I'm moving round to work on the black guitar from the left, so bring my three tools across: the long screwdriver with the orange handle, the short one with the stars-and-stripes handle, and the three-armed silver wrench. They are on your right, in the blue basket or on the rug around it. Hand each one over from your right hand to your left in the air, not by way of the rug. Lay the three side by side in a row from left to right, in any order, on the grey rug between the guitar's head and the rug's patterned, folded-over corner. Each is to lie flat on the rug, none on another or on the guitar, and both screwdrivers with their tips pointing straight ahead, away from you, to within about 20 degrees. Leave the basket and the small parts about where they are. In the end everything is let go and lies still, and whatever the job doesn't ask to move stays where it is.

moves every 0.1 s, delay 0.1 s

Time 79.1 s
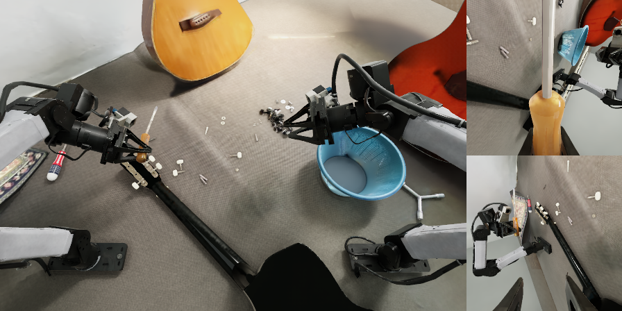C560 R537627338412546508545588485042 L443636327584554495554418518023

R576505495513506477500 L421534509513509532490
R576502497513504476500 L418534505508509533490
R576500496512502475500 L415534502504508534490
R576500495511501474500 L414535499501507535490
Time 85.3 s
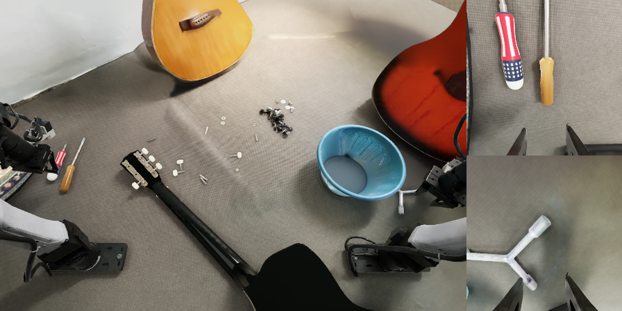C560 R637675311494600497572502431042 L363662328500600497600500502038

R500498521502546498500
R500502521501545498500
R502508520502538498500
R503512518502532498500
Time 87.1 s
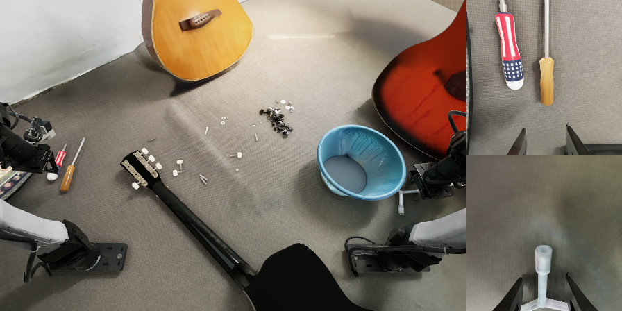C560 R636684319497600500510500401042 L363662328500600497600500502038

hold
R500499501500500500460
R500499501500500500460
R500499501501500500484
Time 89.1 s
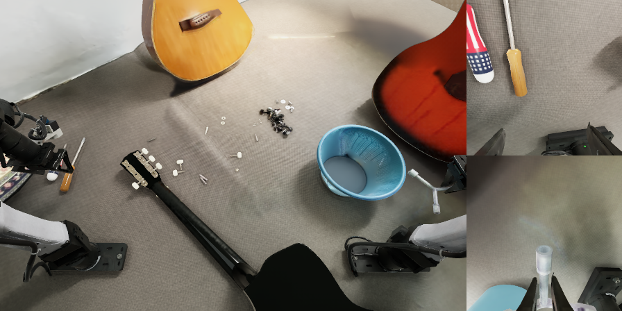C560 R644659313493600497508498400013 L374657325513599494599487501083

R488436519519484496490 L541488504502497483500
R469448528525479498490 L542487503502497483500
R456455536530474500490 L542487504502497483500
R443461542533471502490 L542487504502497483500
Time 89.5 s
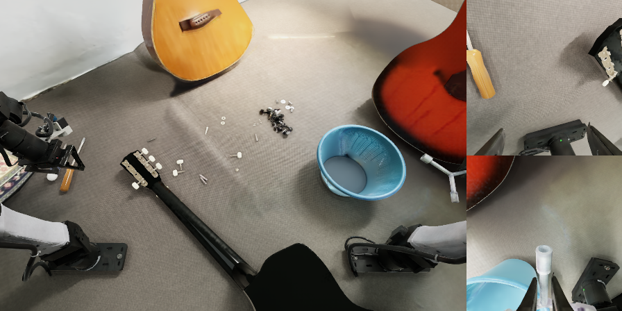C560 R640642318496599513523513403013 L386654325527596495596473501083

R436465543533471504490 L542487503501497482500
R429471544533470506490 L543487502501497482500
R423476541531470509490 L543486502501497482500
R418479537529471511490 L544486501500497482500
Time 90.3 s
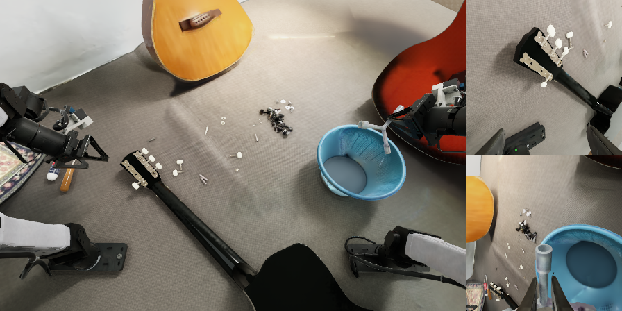C560 R595627348463570561567566465013 L409645326553585499585447498083

R415488512520473514490 L545490493495497480500
R415490506519474514490 L544490493495497480500
R415492502518473513490 L544489494495497480500
R416500498516473512490 L543489495495497480500
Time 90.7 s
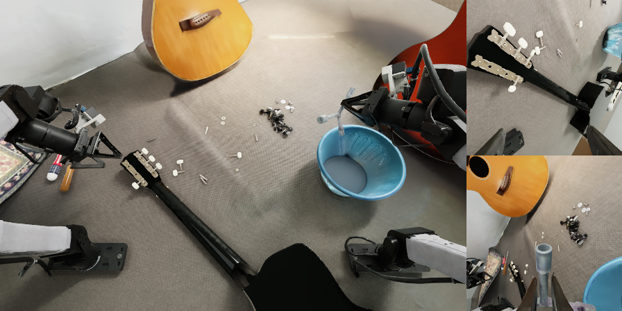C560 R566621355436544563562578509013 L421641325565576498576435498083

R417505494514473511490 L543489494494497480500
R418505489514473510490 L543488493493497480500
R419505486515474509490 L543488492492497480500
R420505482515474509490 L542488491491497480500
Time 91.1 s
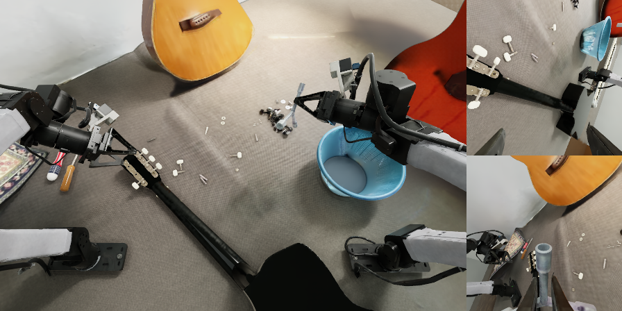C560 R539620356417523550547579540013 L432638326575566500566425496083

R422506480515474508490 L540488489489498480500
R422504477515475508490 L540489488488498480500
R422494478518475509490 L539489488487498481500
R430484480520478510490 L538490485485499482500
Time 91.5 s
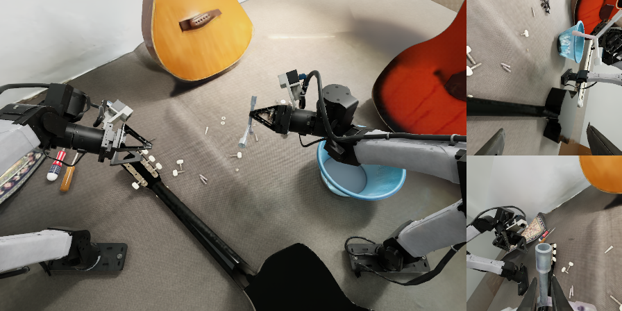C560 R508625350403506524521573565013 L446633326586551503551414491083

R440484482519480510490 L536492484483499483500
R458486487515486507490 L536495484481500484500
R471488491512489506490 L535498484479500485500
R486486495510494505490 L536502485478501487500
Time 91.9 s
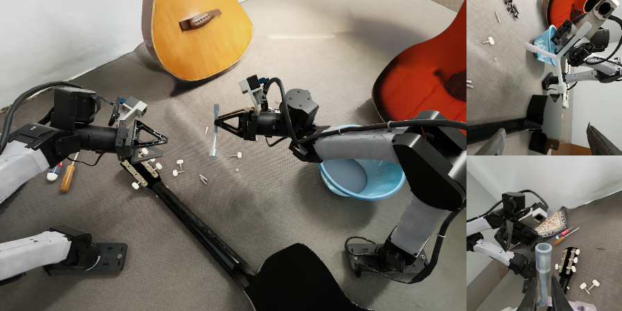C560 R488625344400497504501565576013 L459627326594533503533407486083

R493485499508497504490 L537506485478501489500
R497487500506498503490 L541511488479500492500
R498487501506499503490 L544519493479499494500
R498488501506499503490 L541525498479498497500
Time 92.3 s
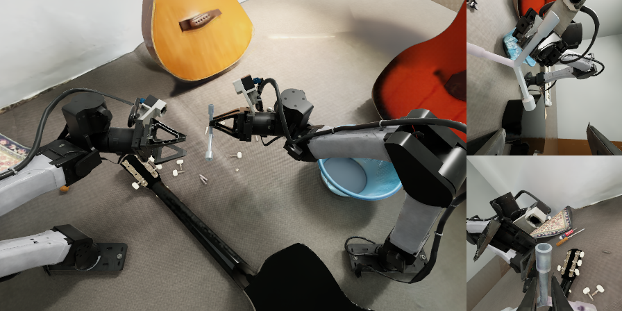C560 R486624344400495500497563578013 L474621323599515498514402487083

R498488501506499503490 L536527501481497500500
R498490501505499502490 L526525502484496501500
R499494500503500501490 L519522503488496502500
R500498500 L510519503491497502500
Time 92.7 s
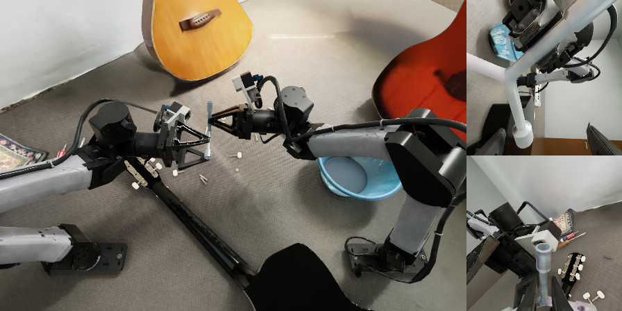C560 R485621344400493499495559580013 L486623321599509496509400497083

L505518502493498503500
L502516501494498503500
L502516500495499503500
L501516499495500503500
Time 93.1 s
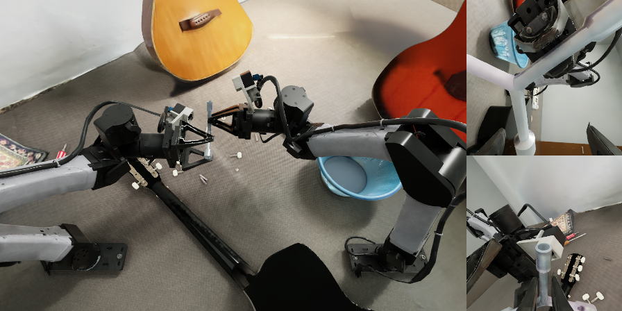C560 R485621344400493499495558581013 L487623322600509497509400500083

L501516499496500503500
L501514499496500502500
L500512498497500502500
L500507499
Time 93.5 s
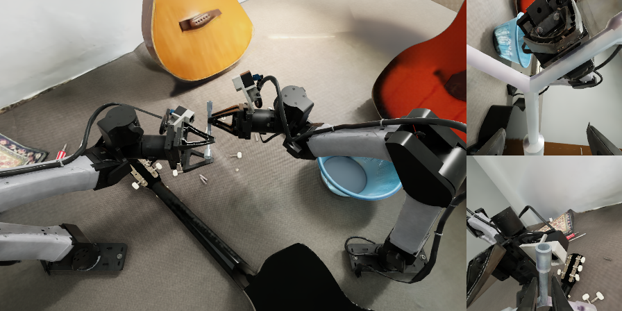C560 R485621344400493499495558581013 L488626322599511498511401503083

L500503499
hold
hold
hold
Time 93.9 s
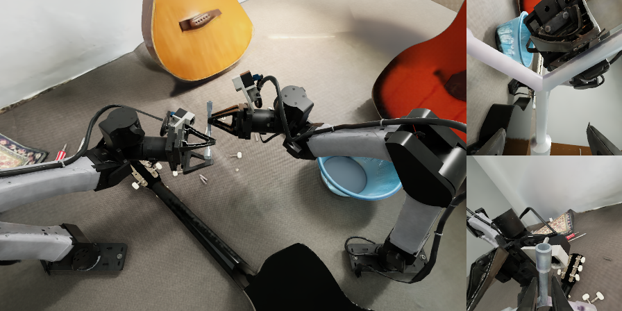C560 R485621344400493499495558581013 L488627322599511498511401504083

hold
hold
L500500500500500500460
L500500500500500500460
L500500500500500500460
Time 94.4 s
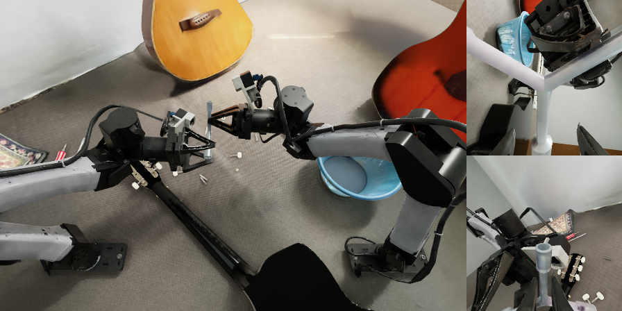C560 R485621344400493499495558581013 L488627322599511497512401505053

L500500500500500500460
L500500500500500500468
L500495501501500499481
L500495501501500499482
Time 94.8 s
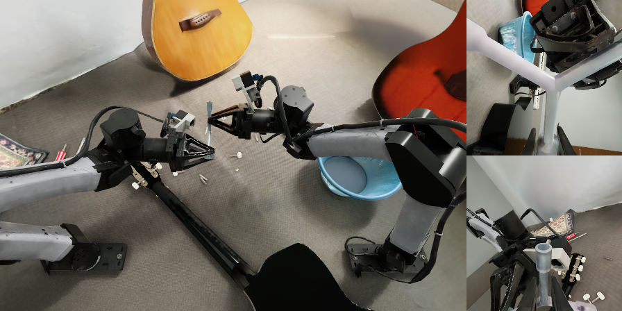C560 R485621344400493499495559581013 L487628322599512498512401505019

L500495500501500499482
L500496501
L500496501
L500496500
L500496501
L500496501
L500496501
L500496501
L500496501
L500496501
L500496501
L500496501
L500496500
L501496500
L500496500
L500496501
L500497500
L500497500
L500497500
L500497500
L500497500
L500497500
L500497500
L500497500
L500498500
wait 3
R500502500500500500539
R500502500500500500539
R500501501499500500525
L500507500
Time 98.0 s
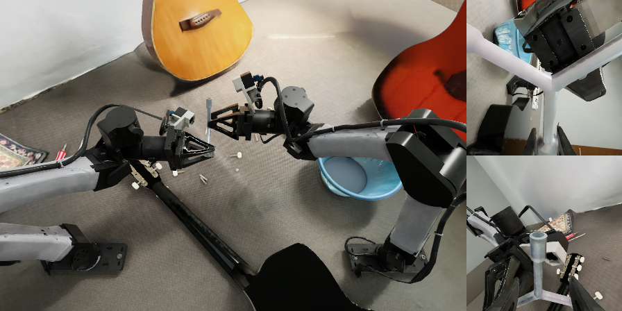C560 R486621343400493499496557582050 L488626322599510498510401504019

L500509500
L500509500
R504499501 L494508500
R508500501 L487508500
R520501501 L471509501499501506490
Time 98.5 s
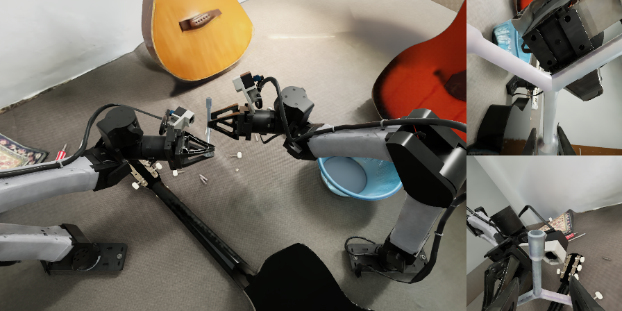C560 R486622343400493499496557582050 L487625322599510498510401504019

R530500500 L455511499499501510490
R545497502 L440511498503503515490
R553496501 L432509499508506519490
R554498499 L430506504513509522490
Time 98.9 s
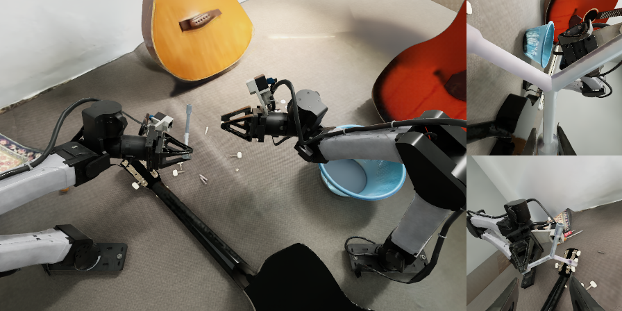C560 R493623343400494500497558581050 L473632324597526501526405518019

R550500497499497500500 L432502511522513523490
R539501496499496500500 L433508517525516526490
R531501495498496500500 L429520520523516531490
R519501495498497500500 L425527521520516536490
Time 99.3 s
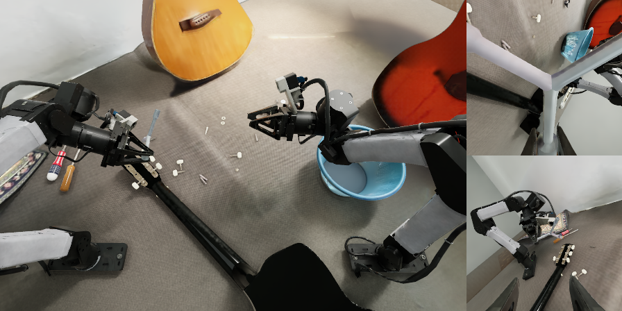C560 R511623344400492501496558582050 L445635324581559495558422523019

R512500496 L422531518515514539490
R506499497 L419533515509512541490
R505498499 L416534512504509542490
R504498500 L418537510500507541490
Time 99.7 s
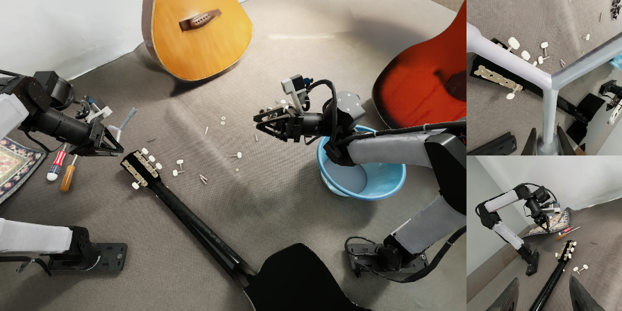C560 R514624343400492499495559581050 L420642332552585500585448507019

R504498500 L420539507498505539490
R504498501 L431547504497504534490
R504498501 L440556499495503529490
R502499500 L458568488491502521490
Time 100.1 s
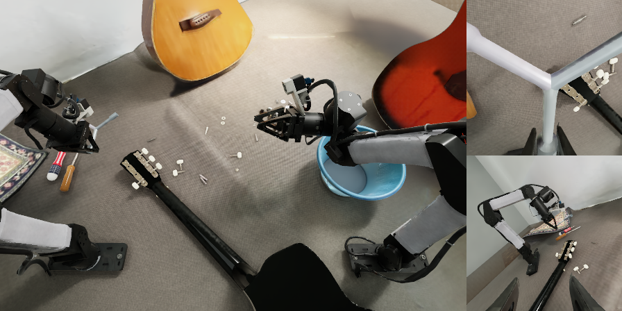C560 R514623343400492499495559581050 L399650338520598505598480503019

L471573483489501514490
L483566481489501508490
L489558480490501505490
L494544481492500503490
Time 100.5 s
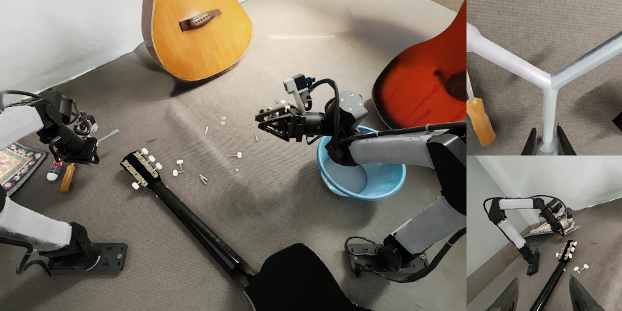C560 R515623343400492499495559581050 L389670339502600504600498502019

L498534481492500501490
L499524482493500500490
L500519484493500499490
L500515484493500499490
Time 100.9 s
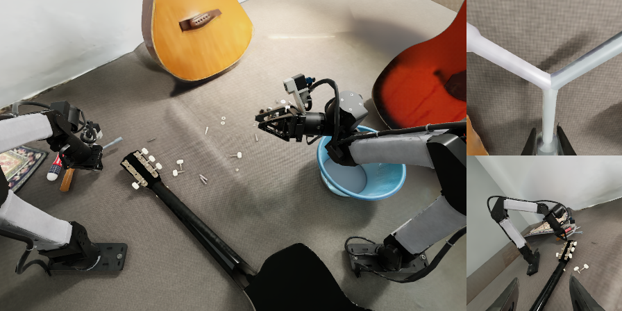C560 R515623343400492499495559581050 L387679339499600502600501501019

L500513484493500499490
L501512485494499499490
L501512485494499499490
L501512485494499500490
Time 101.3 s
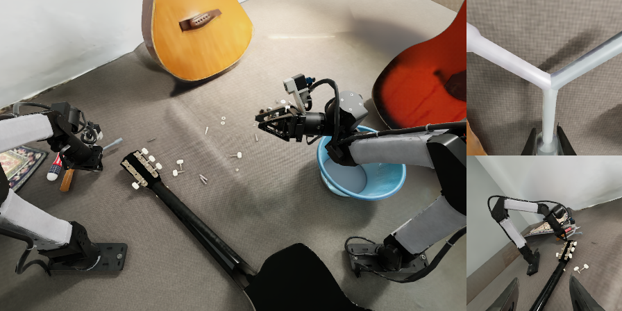C560 R515623343400492499495559581050 L387680338499600501600501501019

L501509487495499500490
L500505492497500500490
L500502496
L500501498
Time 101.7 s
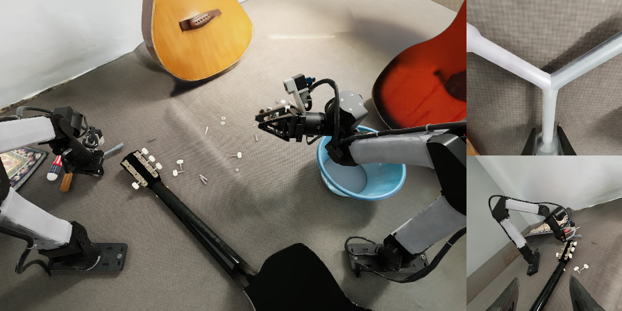C560 R515623343400492499495559581050 L387682335499600497600501501019

L500501498
hold
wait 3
L500500500500500500517
L500500500500500500517
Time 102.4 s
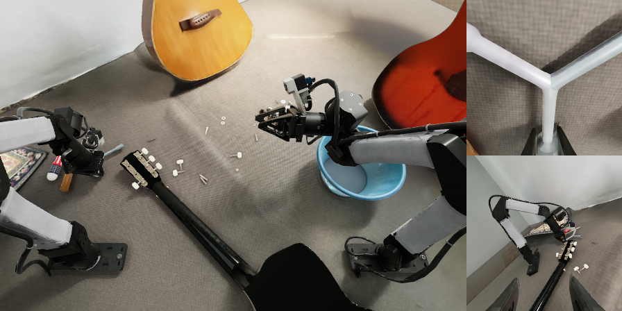C560 R515623343400492499495559581050 L387683335499600497600501502019

L500500500500500500514
hold
hold
hold
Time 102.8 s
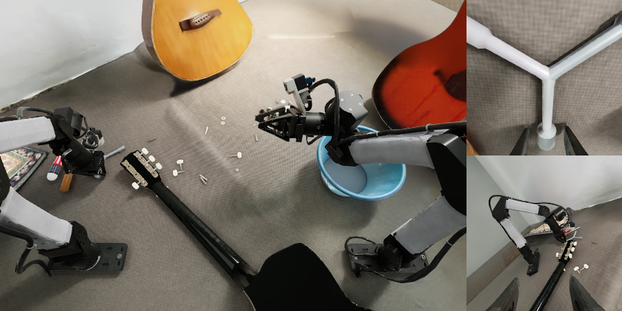C560 R515623343400492499495559581050 L387683335499600497600501502034

L500497500
L500494500
L500481501
L499467503
L498444512505500501500
L497428519509500502500
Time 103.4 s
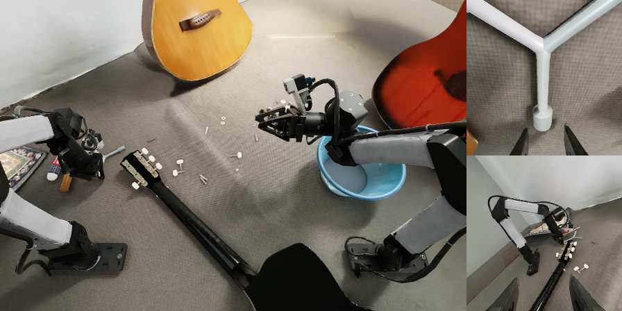C560 R515623343400492499495559581050 L388678330501599489600499502034

L497427520510500502500
L497433517509500502500
L498450514507500501500
L498462512507500501500
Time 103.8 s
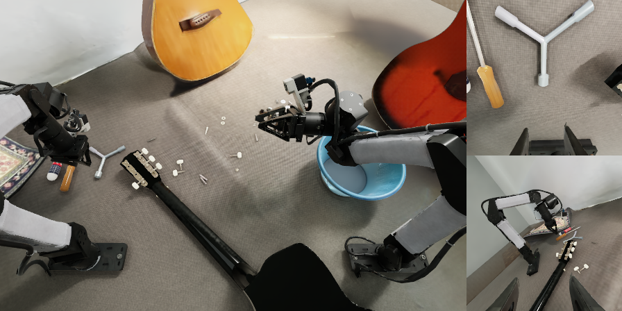C560 R515623343400492499495559581050 L388658333500600492600500502034

L499476509506500501500
L499483508506500501500
L499487507506500501500
L499487507506500501500
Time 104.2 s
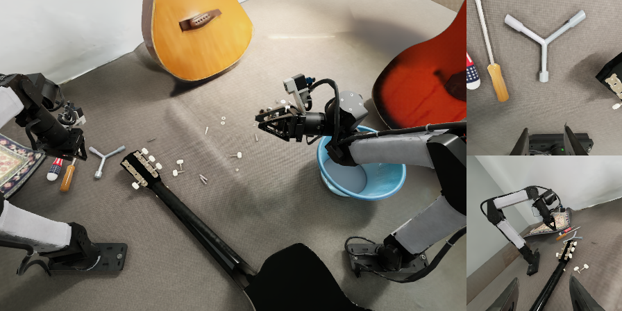C560 R515623343400492499495559581050 L388654334500600492600500502034

L499487507506500501500
L499487507506500501500
L499489506505500501500
L500494503
L500498501
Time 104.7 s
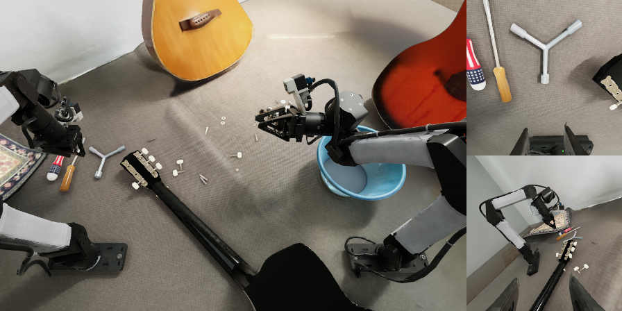C560 R515623343400492499495559581050 L387651335499600497600501502034

hold
hold
hold
hold
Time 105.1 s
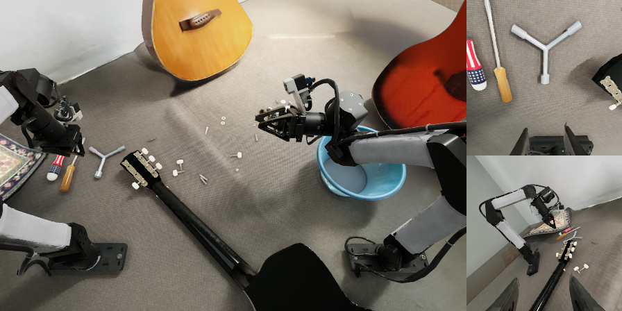C560 R515623343400492499495559581050 L387650335499600498600501502034

hold
hold
hold
hold
